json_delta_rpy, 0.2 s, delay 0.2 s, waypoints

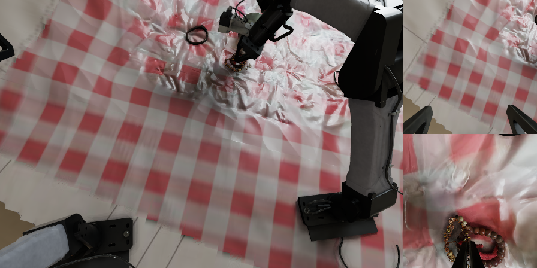R 470 -123 24, 1 37 -93, 85 -49 -18, 4. L 277 351 309, 48 1 -88, 0 -100 -1, 92. Camera 48 73 547, 32 -9 -94, -11 -99 6

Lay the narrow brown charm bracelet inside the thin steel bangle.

{"right": {"position": {"x": 0.1, "y": -1.6, "z": 29.4}, "rotation": {"roll": -0.3, "pitch": 0.1, "yaw": -0.5}, "grip": 0.00}, "left": {"position": {"x": -0.1, "y": -0.1, "z": 0.1}}}
